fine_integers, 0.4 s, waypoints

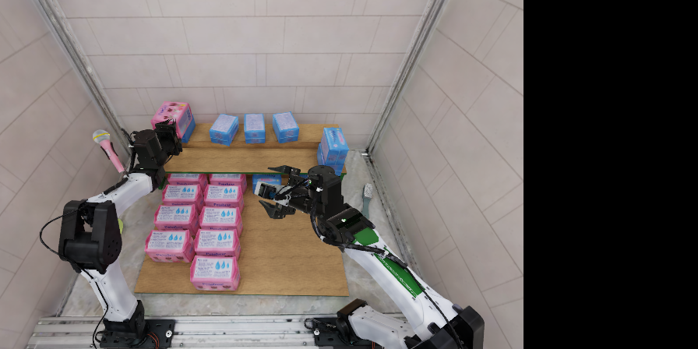R 306 -77 313, 61 74 -30, -68 29 -67, 92. L 594 250 283, 99 -13 -6, -6 1 -100, 67. Camera -105 -59 860, 64 0 -77, -1 -100 -1
30566,-7681,31333,-13821,12641,748,9250,59423,24976,28287,-11817,13523,-12751,6671

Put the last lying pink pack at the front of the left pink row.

30584,-7690,31342,-13832,12635,746,9256,56022,23641,34773,-8573,14335,-12780,2598
